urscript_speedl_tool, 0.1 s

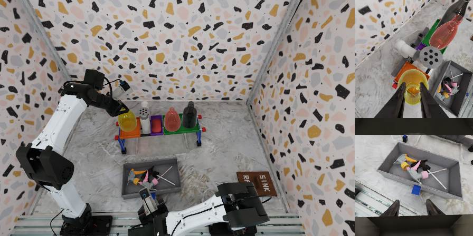R -96 779 194, -29 64 71, 89 -10 45, 55. L -230 587 546, 49 77 41, 65 -1 -76, 26. Camera 873, 1 77 64, 100 -1 0

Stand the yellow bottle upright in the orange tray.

speedl(in_tool([-0.025, -0.011, -0.009, -0.37, 0.02, 0.48]), a=5) # right
rq_move(101) # right
speedl(in_tool([0.000, 0.000, 0.000, 0.00, 0.00, 0.00]), a=5) # left
rq_move(216) # left
